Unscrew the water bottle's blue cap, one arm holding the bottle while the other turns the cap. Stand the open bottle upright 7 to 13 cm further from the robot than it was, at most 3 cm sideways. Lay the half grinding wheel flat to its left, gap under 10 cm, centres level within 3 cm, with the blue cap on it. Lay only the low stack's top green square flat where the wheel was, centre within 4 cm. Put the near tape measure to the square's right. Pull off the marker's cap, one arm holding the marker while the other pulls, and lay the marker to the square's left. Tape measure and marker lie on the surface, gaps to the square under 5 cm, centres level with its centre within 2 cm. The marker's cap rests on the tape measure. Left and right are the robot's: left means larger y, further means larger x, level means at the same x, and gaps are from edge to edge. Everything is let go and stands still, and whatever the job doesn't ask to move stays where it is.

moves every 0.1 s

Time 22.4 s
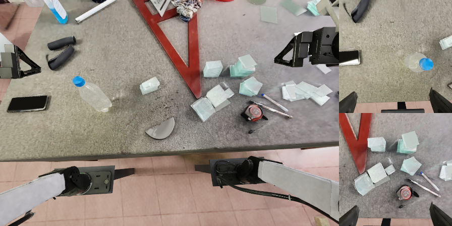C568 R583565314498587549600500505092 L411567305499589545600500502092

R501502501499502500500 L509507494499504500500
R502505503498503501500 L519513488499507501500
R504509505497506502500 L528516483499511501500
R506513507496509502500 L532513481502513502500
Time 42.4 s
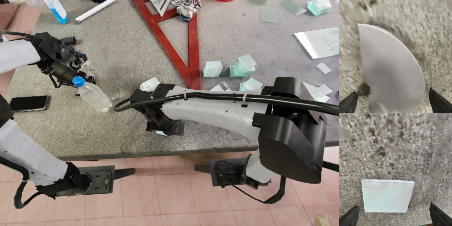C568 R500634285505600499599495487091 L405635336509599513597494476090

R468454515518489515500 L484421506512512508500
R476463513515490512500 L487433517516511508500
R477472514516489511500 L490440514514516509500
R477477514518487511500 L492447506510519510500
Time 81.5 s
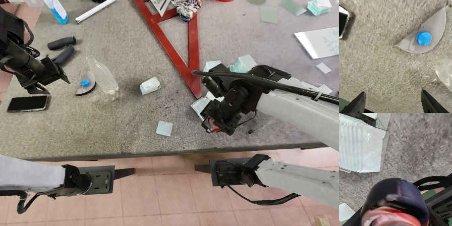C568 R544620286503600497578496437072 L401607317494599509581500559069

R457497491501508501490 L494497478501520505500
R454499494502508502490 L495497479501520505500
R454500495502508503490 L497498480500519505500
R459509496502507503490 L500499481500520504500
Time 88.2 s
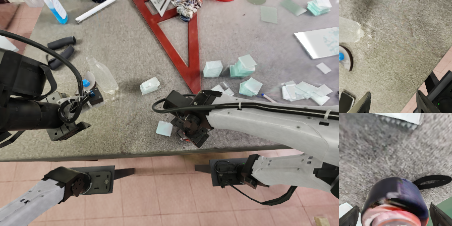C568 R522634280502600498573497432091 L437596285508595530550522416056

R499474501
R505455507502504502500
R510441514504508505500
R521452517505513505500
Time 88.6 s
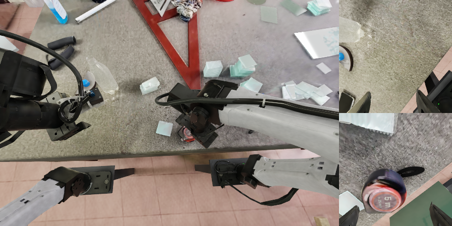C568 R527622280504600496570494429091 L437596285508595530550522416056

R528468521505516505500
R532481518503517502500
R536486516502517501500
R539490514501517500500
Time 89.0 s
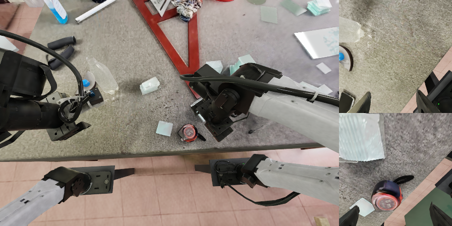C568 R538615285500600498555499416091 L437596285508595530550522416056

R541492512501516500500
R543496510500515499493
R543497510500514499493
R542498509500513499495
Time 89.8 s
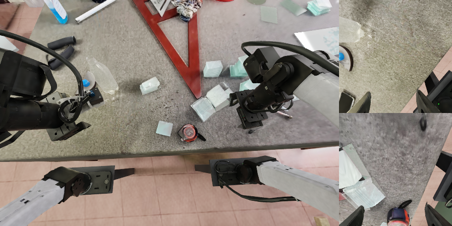C568 R565613292500600498518498402077 L437596285508595530550522416056

R542496510500512500494
R541495511501512500500
R541494514501512500494
R541493516501512500494
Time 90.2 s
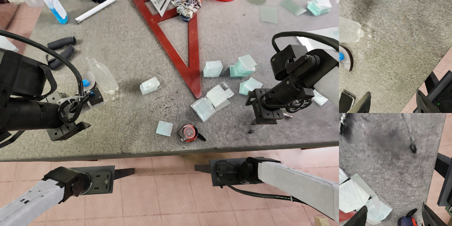C568 R579612294499600498500498400069 L437596285508595530550522416056

R541493517501512500500
R542493516501512499494
R543493517501513499494
R543494516501513499500
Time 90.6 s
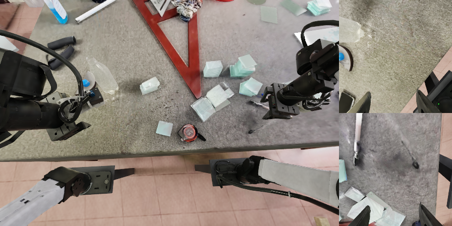C568 R592611298499600498483498402062 L437596285508595530550522416056

R544494515501514499494
R545494515501514499494
R545494515501514499500
R545494515500514499493
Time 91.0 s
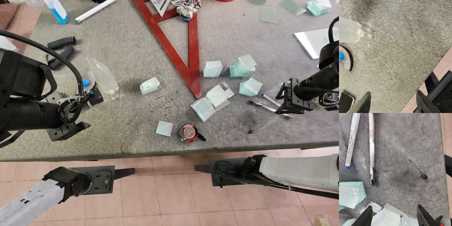C568 R605610302498600499466498406055 L437596285508595530550522416056

R546495514500515499494
R546495513500516499500
R546496512500517499494
R547496512500518499494
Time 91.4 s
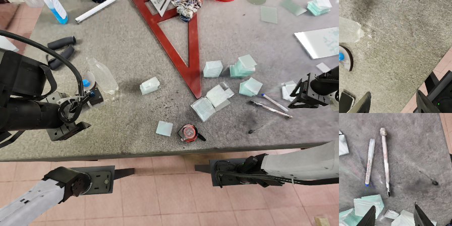C568 R618609306498600499452498412046 L437596285508595530550522416056

R547496512500518499500
R542508510500517499500
R535517509500515499500
R528521506499512500500
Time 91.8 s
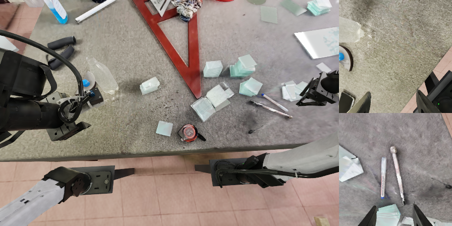C568 R629612308497600498439497421045 L437596285508595530550522416056

R524516506500510499500
R518514504501507498500
R513513503501505498500
R508515500500503499500
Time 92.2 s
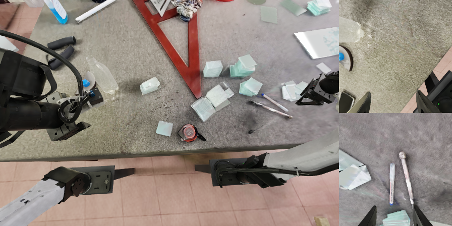C568 R633615311499600501435500424045 L437596285508595530550522416056

R504518495498503501500
R503518494497503502500
R503517495497502501500
R504518495498502501500
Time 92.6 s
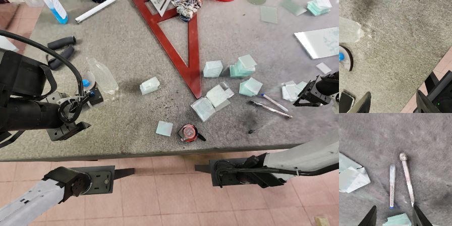C568 R633618311500600501435500424045 L437596285508595530550522416056

R503519495497502501500
R503516495497502502500
R503513495497502501500
R504511495498502501500
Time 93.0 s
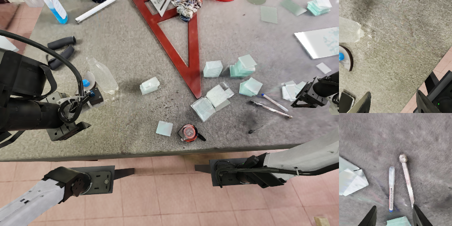C568 R632620311499600501435500424045 L437596285508595530550522416056

R504510495498502501500
R504509495498502501500
R504509495498502501500
R504509496498502501500
R504509496498502501500
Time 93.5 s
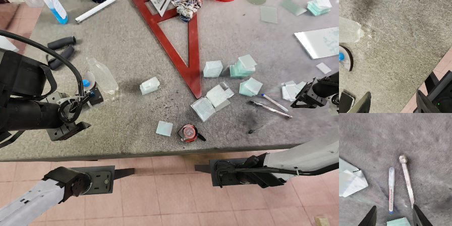C568 R633621310499600500435500424045 L437596285508595530550522416056

R503508496498502501500
R503507496
R503507496
R503506496
R503506497
R503506497
R503506497
R503506497
R503506497
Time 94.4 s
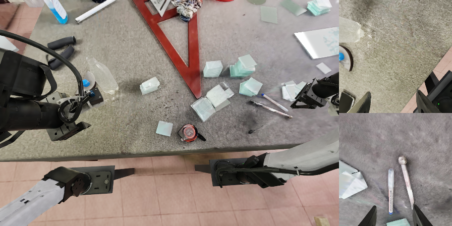C568 R633621310499600500434499425045 L437596285508595530550522416056

R502505497
R502503498
R501502499
R501502499
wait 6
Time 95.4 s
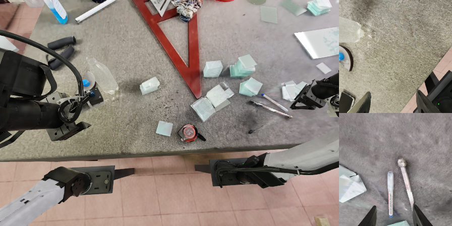C568 R633622310498600499434498425045 L437596285508595530550522416056

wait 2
R503509502499501500493
R507518505499502500493
R505525504499502500486
R502524501499501501486
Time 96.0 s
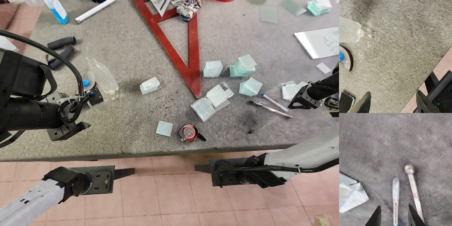C568 R635629311499600499433498426030 L437596285508595530550522416056

R500520499499501501489
R500511500499501500495
R499509499
R500508500
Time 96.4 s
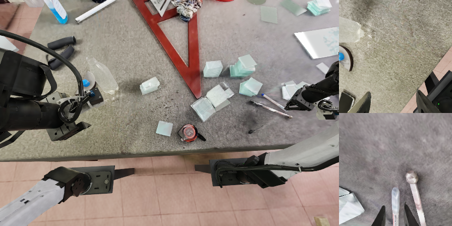C568 R636633311499600498432498427022 L437596285508595530550522416056

R499509500
R499508500
R499508500
R499508500
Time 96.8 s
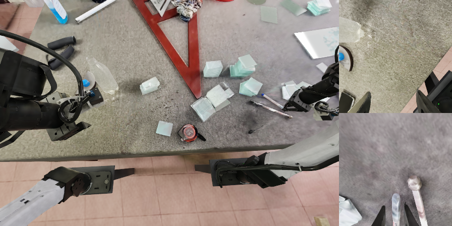C568 R636636311499600498432498427022 L437596285508595530550522416056

R499508500
R498507500
R499504500
R499502500
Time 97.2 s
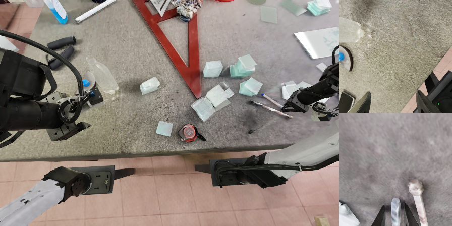C568 R636638311499600498432497427022 L437596285508595530550522416056

R499502500
R499502500
R499502500
R499502500
R499502500
R499502500
R499502500500499500479
R499502500500499500479
R500502502501499500490
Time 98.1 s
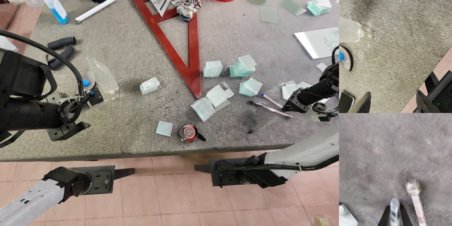C568 R635638310498600497432497427011 L437596285508595530550522416056

R500502502501499500490
R500502502501499500490
R500489502
R500476502
R496462503502497500490
R497449509506494498490
R497444513509492497490
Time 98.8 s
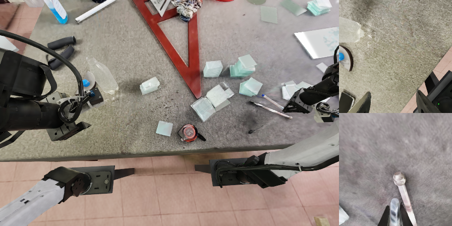C568 R632633307493599492433490427011 L437596285508595530550522416056

R486447515512485497490
R474455515514479499490
R462462513514473502490
R453468508512471504490
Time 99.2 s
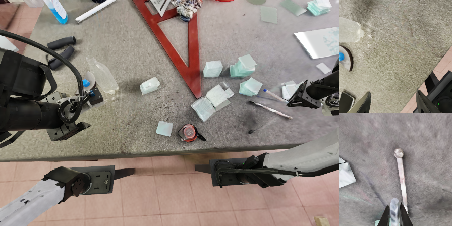C568 R626622309495600500445498416011 L437596285508595530550522416056

R452472505511470505490
R452472505511470506490
R452473505512470506490
R451475505512470506490
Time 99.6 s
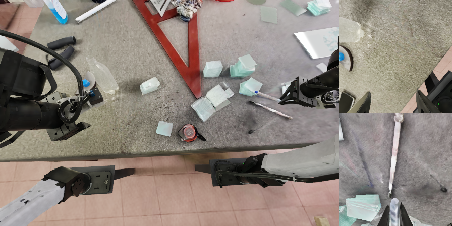C568 R613617309489599504470501405011 L437596285508595530550522416056

R449477504512470506490
R449479504512471506490
R449482502512471506490
R449483502512471506490
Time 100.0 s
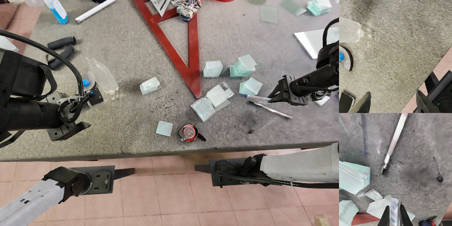C568 R600614310482598508496507400011 L437596285508595530550522416056

R448485501512471507490
R448487501512471507490
R447488500512471507490
R447488500512471507490
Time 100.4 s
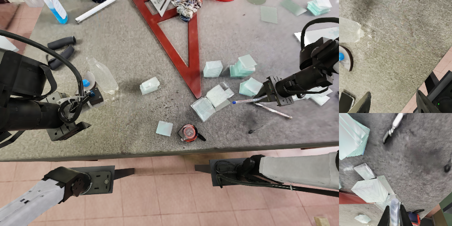C568 R585614309474596507522513403011 L437596285508595530550522416056

R448487501513471507490 L502500500500502500500
R449488501513472508490 L505500500501504500500
R449488501513472508490 L507500500502505500500
R448488500513472508490 L508500500503506500500
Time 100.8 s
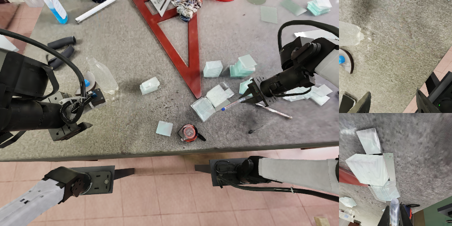C568 R571614309467594507546522414011 L439596285509595531547523415056

R448488499512472508490 L514501500505511500500
R448487498512472509490 L521501500508517500500
R448488498512472509490 L525502499509521501500
R448488497511472509490 L526502498510522501500
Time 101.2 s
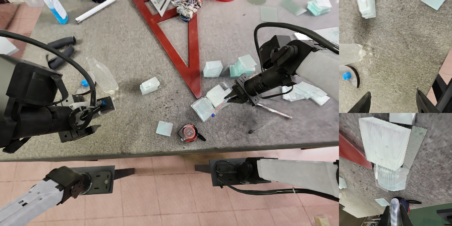C568 R556613309461592505566531431011 L447596286517591537531531410056

R448488496511472509490 L526503498510523501500
R449489496510472510490 L525503498510523502500
R449490497510472510490 L525503498510523502500
R448491497509472510490 L526503498510523502500
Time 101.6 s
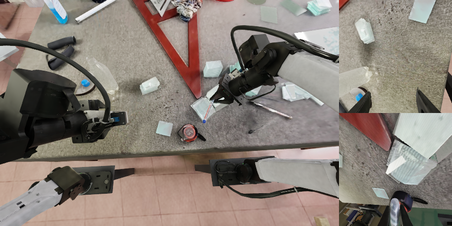C568 R542614308456590500579539453011 L457597285528586542509542409056

R448489499509472510490 L526503498511524502500
R448486500510472510490 L527503498511524502500
R447483503512472511490 L527503497511524502500
R446482503512471511490 L528503497510525502500
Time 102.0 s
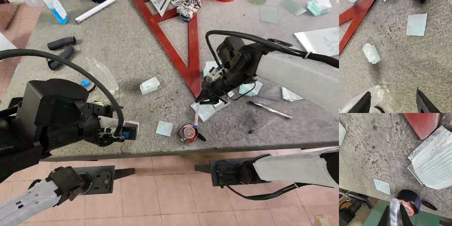C568 R529615307453588492586545477011 L466597286539580545487553416056

R446483502511471511490 L528503496510525502500
R446484502511471511490 L528504496510526502500
R449483501511473511490 L529507496509526503500
R452483501510475511490 L529508495509526503500
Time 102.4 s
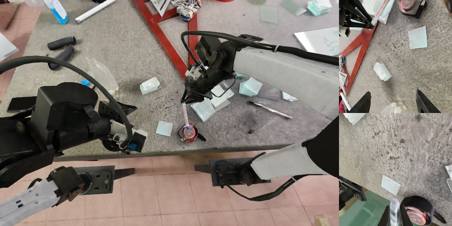C568 R515615307452586485587549503011 L476596286551574544468564430056

R463482501508480511490 L530508495510527503500
R472483501507485510490 L530507494510527502500
R479483501505489508490 L530507494510527502500
R479483500505490508490 L530508494510527503500
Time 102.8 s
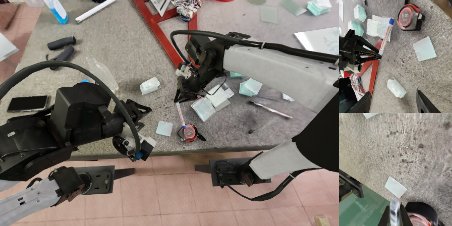C568 R510615308451585483584552515011 L486597286562569539452571449056

R479483500504491508490 L530508493510527503500
R480484499504491508490 L530508493510527502500
R482484500503492507490 L534512496509525502500
R484484499503493507490 L537516498508523502500
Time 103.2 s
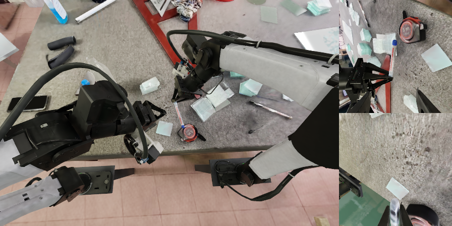C568 R508615308451585482583552519011 L496599286569566530441575470056

R486484499503494507490 L528515497505516502500
R487484498503495507490 L523513500503510501500
R487484498502495506490 L521510502502506499500
R487484498502495506490 L519514504500504500500
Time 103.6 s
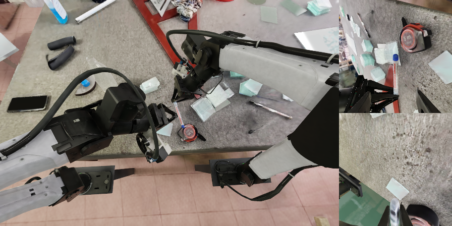C568 R507615308451585482583552519011 L504604286572565525438576480056

R487484498502495507490 L514513502
R487484499502495507490 L512511502
R487484499502495506490 L511508502
R488484499502496506490 L510509502
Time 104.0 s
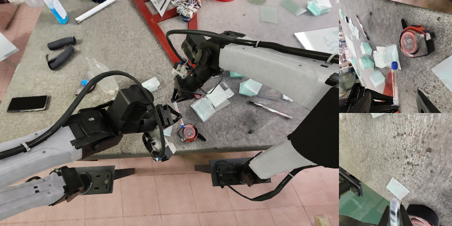C568 R507615308451585481583553519011 L507607287572565524438576481056

R488484499502496506490 L509508503
R488484499503496506490 L509507503
R488484499503496506490 L509507504
R488484499502496506490 L509506504
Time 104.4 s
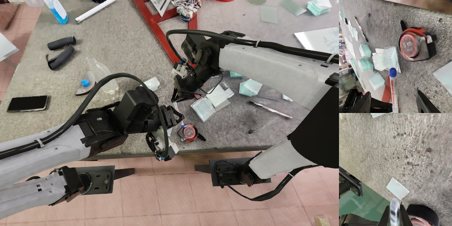C568 R507615308451585481583553519011 L510610287572565523437576482056

R488484499502496506490 L507504504
R488484499503496506490 L505500504
R488484499503496506490 L504499504
R488484499502496506490 L504498504
R488484498502496506490 L504498504
R488484499503496506490 L504498504
R488484499503496506490 L504498504
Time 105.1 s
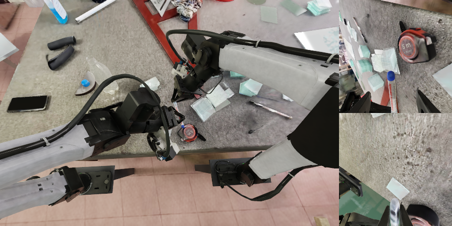C568 R507615308451585481583553519011 L510611287572566522437575482056

R488484499502496506490 L504498504
R488484499502496506490 L503497504
R488484499502496506490 L503495504
R488484499503496506490 L503494504
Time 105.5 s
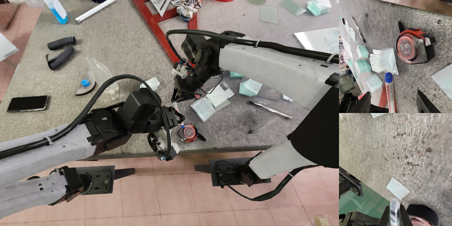C568 R507614308450585481583553520011 L510612287571566522437575480056

R488484499503496506490 L503494504
R490486498502496506490 L503494504
R491487499502496505490 L503495504
R491487499502496505490 L503495504
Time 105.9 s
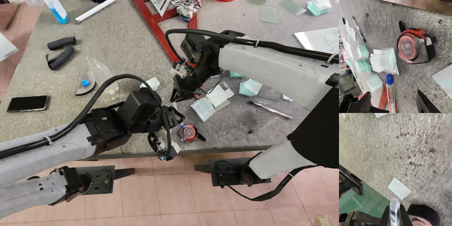C568 R506614308450584481582554520011 L510612287572566522437575480056

R491487500502497505490 L502495503
R491488499502497505490 L502495503
R492488499502497505490 L502495503
R492488499502497504490 L502495503
R492489499502497504490 L502495503
R492489499502497504490 L502495503
R492488499502497504490 L502495503
R492489499502497504490 L502495503
R492489499502497504490 L502496503
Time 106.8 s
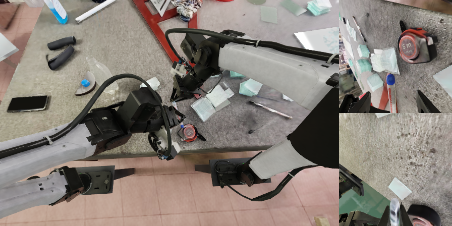C568 R506614308449584481582554521011 L511611288572566523437575480056

R492488499502497504490 L502497502
R492488499502497504490 L501498502
R492489499502497504490 L501498502
R492489499502497504490 L503500503499500500500
R492488499502497504490 L505501504498500499500
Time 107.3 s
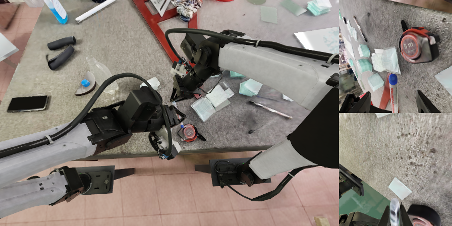C568 R506614308449584481582554521011 L511611288572566523437575480056

R492488499502497504490 L506503505497501499500
R492489499502497504490 L506504505496501498500
R492488500502497504490 L506502504496502498500
R492488500502497504490 L504500502497502498500
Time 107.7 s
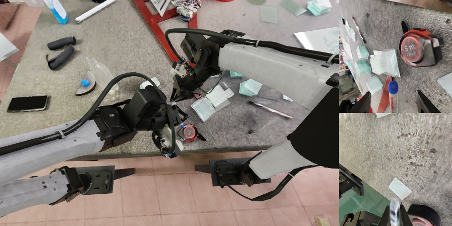C568 R506613308449584481582554521011 L514613289572566521437575479056

R492489500502497504490 L502498502498501498500
R492489499502497504490 L501498502
R493490499502497504490 L500498502
R493490499502497504490 L500498501
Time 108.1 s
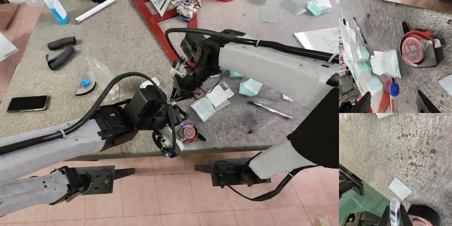C568 R506613308449584481582554521011 L514613289572566520437575479056

R493490499502497504490 L500498501
R493490499502497504490 L500498501
R493490499502497504490 L500498501
R493490499502497504490 L500498501
R495491499501498503490 L500498502
R497493500
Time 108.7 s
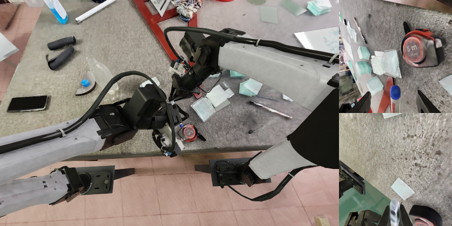C568 R505612308448583481580556523011 L514612289573565520438576479056

R498495500
R498496500
R499497499
R499497499
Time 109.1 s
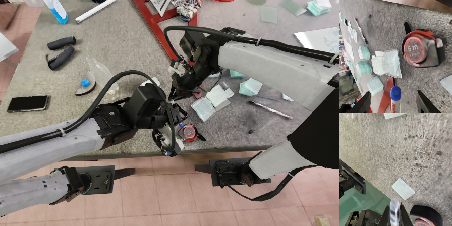C568 R504611308447583481579556523011 L514612289573565519438576479056

R499497499
R499497499
R499497499
R499497500
R500497500
R500498500
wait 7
L500500501
L500500501500500500460
